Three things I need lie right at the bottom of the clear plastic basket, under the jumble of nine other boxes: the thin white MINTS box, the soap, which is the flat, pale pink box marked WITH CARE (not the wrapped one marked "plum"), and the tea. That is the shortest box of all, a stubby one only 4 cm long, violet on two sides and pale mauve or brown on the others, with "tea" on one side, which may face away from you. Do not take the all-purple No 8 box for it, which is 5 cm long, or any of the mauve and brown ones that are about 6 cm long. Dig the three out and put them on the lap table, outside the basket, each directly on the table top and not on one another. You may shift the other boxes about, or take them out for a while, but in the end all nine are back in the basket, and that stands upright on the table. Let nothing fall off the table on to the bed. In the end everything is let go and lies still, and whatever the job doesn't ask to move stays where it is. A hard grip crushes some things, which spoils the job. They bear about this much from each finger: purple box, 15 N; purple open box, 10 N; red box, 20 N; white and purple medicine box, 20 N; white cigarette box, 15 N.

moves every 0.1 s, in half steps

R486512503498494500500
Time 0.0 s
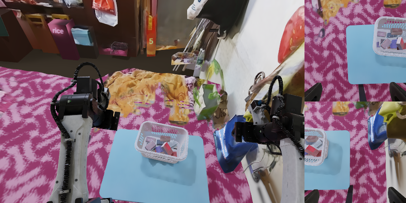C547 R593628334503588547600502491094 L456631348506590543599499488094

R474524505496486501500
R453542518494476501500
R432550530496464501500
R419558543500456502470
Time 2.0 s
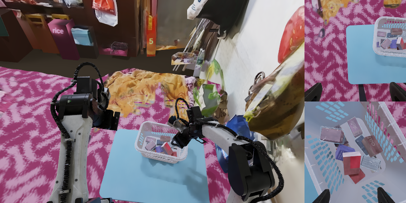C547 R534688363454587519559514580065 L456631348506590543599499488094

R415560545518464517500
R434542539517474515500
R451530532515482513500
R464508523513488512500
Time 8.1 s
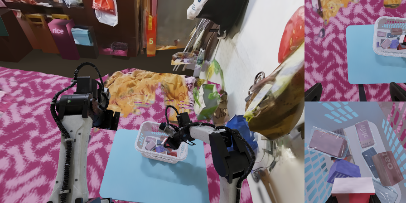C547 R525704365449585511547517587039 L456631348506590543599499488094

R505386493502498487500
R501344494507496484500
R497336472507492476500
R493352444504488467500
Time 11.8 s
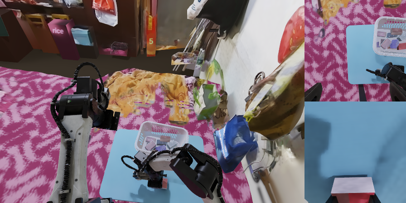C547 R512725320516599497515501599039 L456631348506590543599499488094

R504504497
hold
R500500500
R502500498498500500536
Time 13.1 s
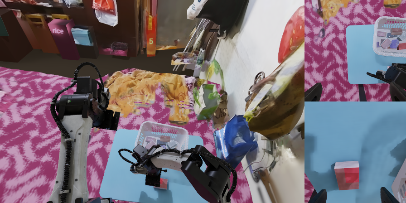C547 R507709324508600503514496599073 L456631348506590543599499488094

R469320527502468528491
R480334533497458535491
R501374547496452544494
R513402567498452551500
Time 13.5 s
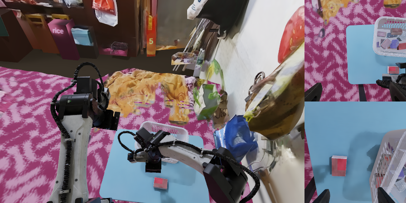C547 R505689332492600504500496600065 L456631348506590543599499488094

R516428572503450558500
R507438574509446567500
R496448574518444572500
R494456573525442573500
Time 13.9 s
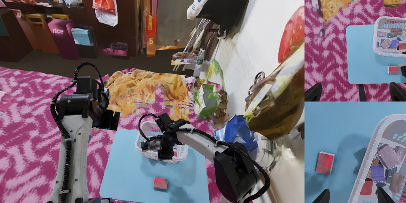C547 R512686344468595499485496599065 L456631348506590543599499488094

R494466575530442571500
R493476577534444571500
R497506578535450562500
R501528577533454555500
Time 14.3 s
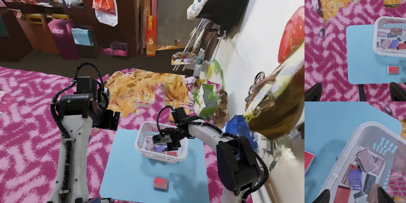C547 R516688356443582500470479593065 L456631348506590543599499488094

R502548571531464545500
R501554567528474537500
R492542553526482529500
R487528537523486524500
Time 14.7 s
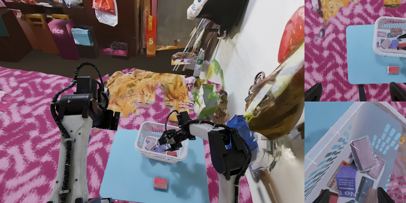C547 R519702362435576499464470589065 L456631348506590543599499488094

R483502526520488520500
R487488517514492518500
R490482510509494515500
R491482508507494513500
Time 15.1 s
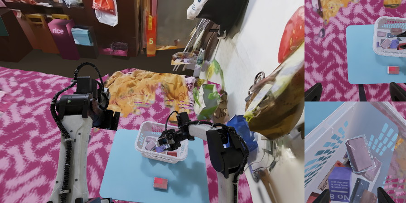C547 R518703364433574502464465586065 L456631348506590543599499488094

R493484505507494513500
R493484505507494513500
R495486505504496511500
R496490503504498507500
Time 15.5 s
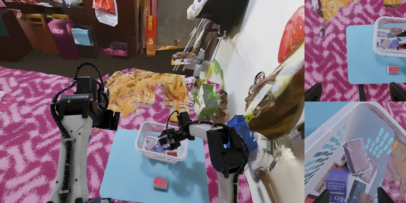C547 R517701365430571502463462585065 L456631348506590543599499488094

R498494502
hold
hold
hold
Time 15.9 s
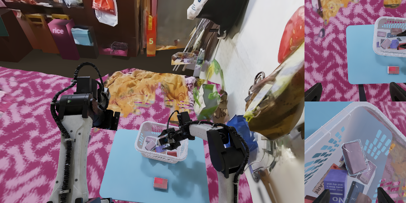C547 R517701365428570502464460584065 L456631348506590543599499488094

hold
R505518493493502497507
R510536488489502496507
R511552484485502495500
R510560480483502495500
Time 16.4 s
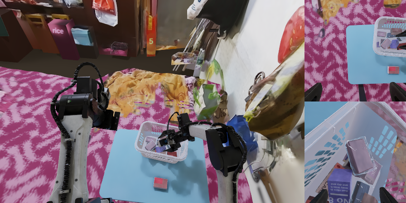C547 R518705364429571499464464586071 L456631348506590543599499488094

R506556480483502495500
R504548481485502495500
R504532489491502496488
R503520493493500497488
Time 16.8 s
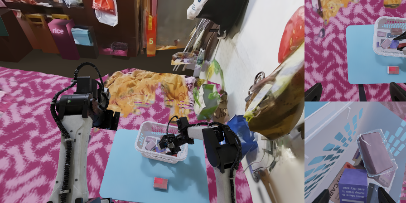C547 R519712361430571495463470588063 L456631348506590543599499488094

R501510496496500499493
R502508498
R500506500
R500506500
